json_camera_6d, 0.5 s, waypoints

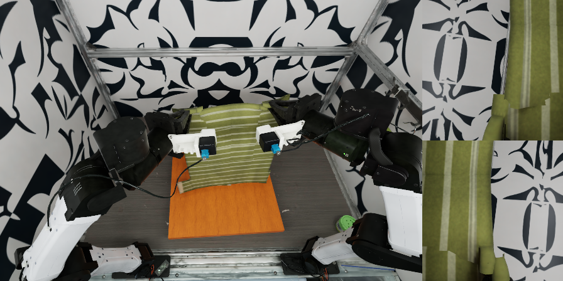R 146 -80 493, -58 -49 65, -12 -74 -66, 11. L -59 -59 492, 45 -63 63, 11 75 66, 11. Camera 897, 1 -62 -78
{"right": {"position": [0.146, -0.080, 0.493], "rotation": [-0.808, 0.460, -0.368, -0.122, -0.741, -0.660], "gripper": 0.011}, "left": {"position": [-0.059, -0.059, 0.492], "rotation": [0.885, 0.226, -0.407, 0.112, 0.746, 0.657], "gripper": 0.011}}

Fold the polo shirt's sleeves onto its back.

{"right": {"position": [0.162, -0.041, 0.487], "rotation": [-0.847, 0.357, -0.393, -0.012, -0.753, -0.657], "gripper": 0.000}, "left": {"position": [-0.060, -0.037, 0.480], "rotation": [0.920, 0.272, -0.284, -0.021, 0.754, 0.656], "gripper": 0.000}}
